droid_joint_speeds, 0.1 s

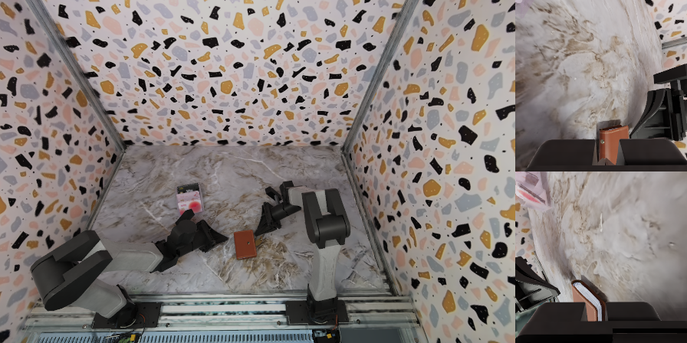R joints 10 116 66 -41 -56 0, 264 -117 24, -15 81 -57, 8 -56 -82, 0. L joints -45 89 24 34 1 -71, 235 7 39, 60 -62 -51, 10 -57 81, 0. Camera -123 -90 870, 64 -3 -77, -2 -100 2

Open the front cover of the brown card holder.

[0.00, 0.00, 0.00, 0.00, 0.00, 0.00, 1.00, -0.02, 0.20, 0.02, 0.16, -0.02, -0.01, 1.00]
